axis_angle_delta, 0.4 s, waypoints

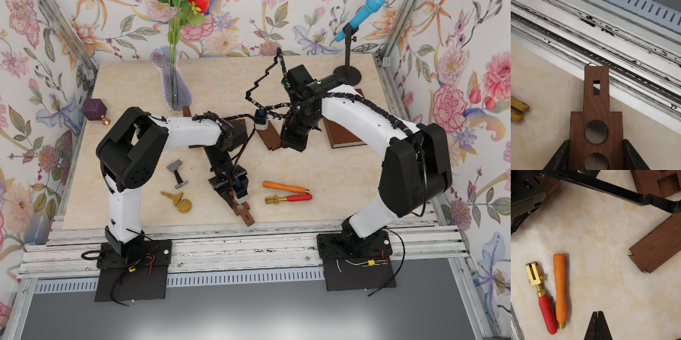R 258 -123 142, 8 32 -94, 97 -26 -1, 0. L 138 17 36, -58 -29 -76, -47 88 3, 46. Camera -191 -34 829, 47 -1 -88, -4 -100 -1

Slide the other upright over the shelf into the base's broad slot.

right position: 0.0 0.0 0.0
left position: 6.6 6.4 12.5; rotation: -0.03 -0.05 1.00 26.6; gripper: 0.0
